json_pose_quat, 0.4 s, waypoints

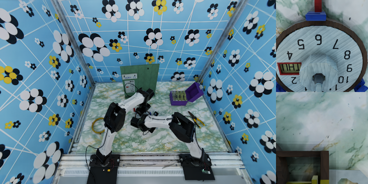R 248 -34 25, 45 -39 -80, -65 -76 0, 15. L 324 37 78, 1 -1 -100, 76 -65 2, 66. Camera -129 66 893, 64 1 -77, 0 -100 -2
{"right": {"position": [0.248, -0.034, 0.025], "rotation": [0.108, 0.891, -0.328, 0.293], "gripper": 0.015}, "left": {"position": [0.324, 0.037, 0.078], "rotation": [0.009, 0.908, 0.419, 0.003], "gripper": 0.066}}

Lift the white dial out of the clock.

{"right": {"gripper": 0.000}, "left": {"position": [0.322, 0.038, 0.052], "rotation": [0.008, 0.908, 0.418, 0.002], "gripper": 0.067}}
